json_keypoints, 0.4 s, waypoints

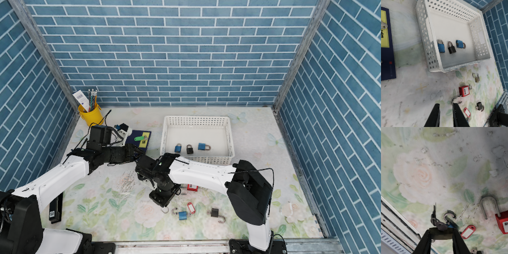R 165 33 91, -3 12 -99, 81 -57 -9, 29. L 327 133 159, 43 -66 -62, -22 -74 64, 17. Camera -130 -51 868, 64 -2 -77, -1 -100 1
{"right": {"points": [168.1, 18.9, 210.6, 144.6, 47.0, 93.7, 184.7, 18.7, 89.2]}, "left": {"points": [275.6, 212.3, 233.3, 322.9, 119.3, 171.2, 331.2, 146.9, 147.5]}}

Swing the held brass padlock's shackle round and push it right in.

{"right": {"points": [196.4, -35.7, 235.8, 194.0, 31.9, 136.2, 196.6, 14.6, 126.4]}, "left": {"points": [214.2, 181.4, 282.8, 262.0, 89.7, 219.6, 269.5, 114.2, 198.6]}}
